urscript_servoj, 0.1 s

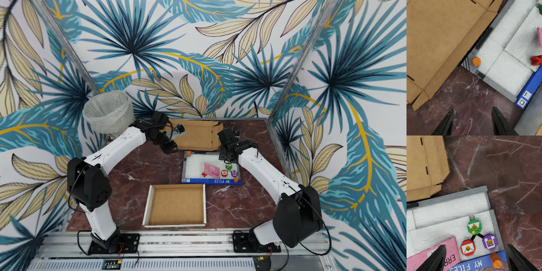R joints 23 88 71 -50 20 35, 349 -219 144, 46 -17 -87, -29 -96 3, 71. L joints -25 110 100 -56 15 28, 399 76 148, 22 -39 -90, -83 -55 3, 43. Camera -38 -64 798, 62 -1 -78, -1 -100 1
servoj([0.3997, 1.5435, 1.2470, -0.8682, 0.3502, 0.6056]) # right
rq_move(64) # right
servoj([-0.4302, 1.9278, 1.7400, -0.9794, 0.2627, 0.4861]) # left
rq_move(138) # left

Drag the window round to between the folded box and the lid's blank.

servoj([0.3272, 1.3944, 1.1081, -0.7785, 0.4172, 0.6018]) # right
rq_move(54) # right
servoj([-0.4970, 2.0844, 1.9654, -1.0898, 0.1431, 0.3328]) # left
rq_move(137) # left
